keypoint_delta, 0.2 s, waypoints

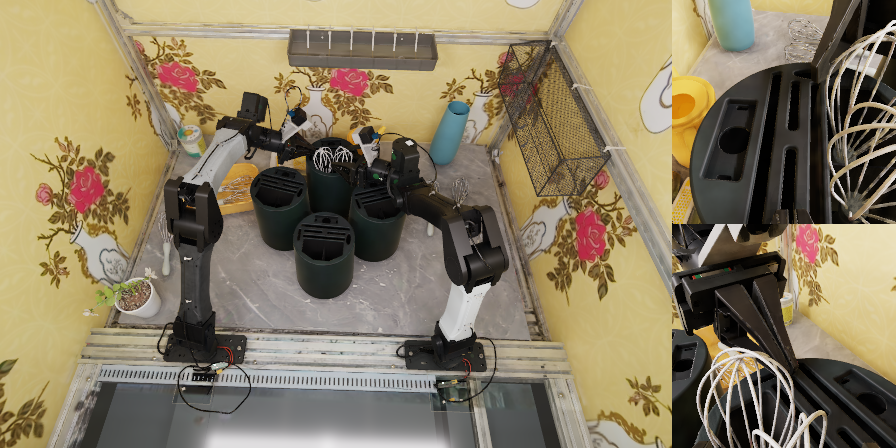R 20 703 650, -88 12 47, 48 7 88, 65. L -64 716 691, 89 44 12, 13 1 -99, 2. Camera 941, 1 85 53, 100 -1 0

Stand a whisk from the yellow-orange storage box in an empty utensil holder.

R522461482498500499504498507 L483469501497507503497508494
